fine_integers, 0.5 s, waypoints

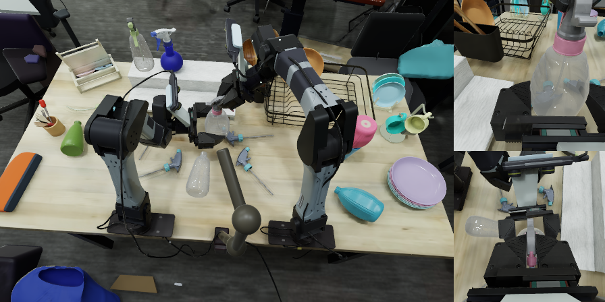R 335 32 237, -11 76 -64, 99 13 -1, 14. L 335 28 107, 21 -97 -15, -98 -21 -1, 82. Camera -186 -20 849, 49 2 -87, 7 -100 1
33484,3223,23654,-15716,-17904,-7264,1390,33488,2827,10671,14785,-12058,12847,8221

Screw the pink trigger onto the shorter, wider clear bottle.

33280,3326,23993,-15577,-18087,-7127,0,32980,2883,10051,14734,-12073,12532,4289
